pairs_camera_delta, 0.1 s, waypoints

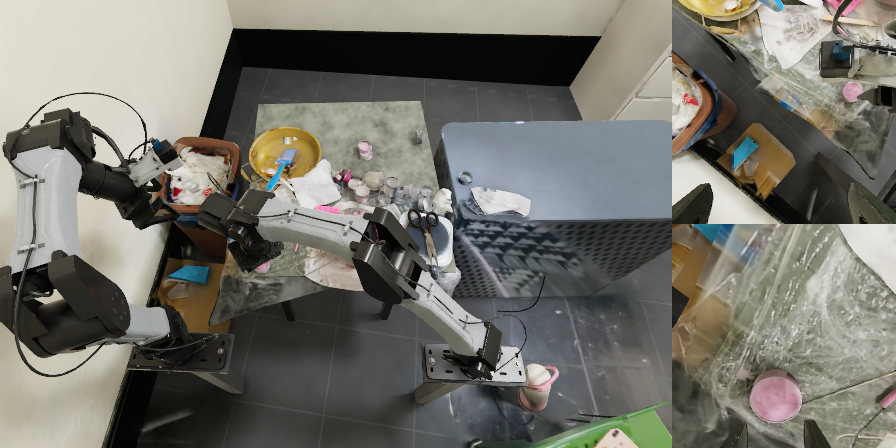R -176 77 853, -12 36 93, 83 -47 29, 34. L -340 -45 737, 40 21 89, 59 68 -43, 84. Camera 821, 0 -52 -86

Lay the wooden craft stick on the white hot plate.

R: position x=+91 y=-75 z=+9 rotation rx=+7.8 ry=+7.9 rz=-2.4 grip=-12 | L: position x=+0 y=+0 z=+0 rotation rx=+0.4 ry=-0.2 rz=+0.0 grip=+1
